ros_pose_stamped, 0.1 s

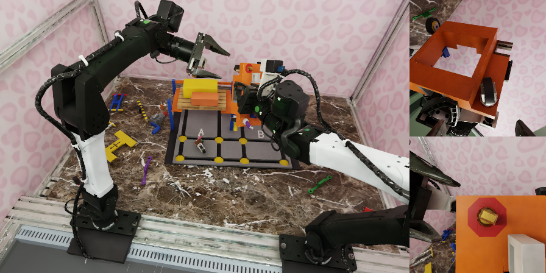R 308 -50 327, 82 57 -1, 53 -78 -33, 31. L 339 12 366, -3 -96 -28, 68 -22 69, 63. Camera -278 -32 746, 67 10 -74, 15 -99 0
right_pose: {position: {x: 0.3081, y: -0.0502, z: 0.3265}, orientation: {x: -0.706, y: -0.096, z: -0.626, w: 0.317}}
right_gripper: {position: 0.0309}
left_pose: {position: {x: 0.3390, y: 0.0116, z: 0.3657}, orientation: {x: 0.747, y: 0.287, z: -0.231, w: 0.553}}
left_gripper: {position: 0.0632}

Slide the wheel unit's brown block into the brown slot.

right_pose: {position: {x: 0.3309, y: -0.0420, z: 0.3177}, orientation: {x: -0.771, y: -0.027, z: -0.551, w: 0.319}}
right_gripper: {position: 0.0000}
left_pose: {position: {x: 0.3228, y: 0.0227, z: 0.3471}, orientation: {x: 0.790, y: 0.226, z: -0.135, w: 0.554}}
left_gripper: {position: 0.0816}
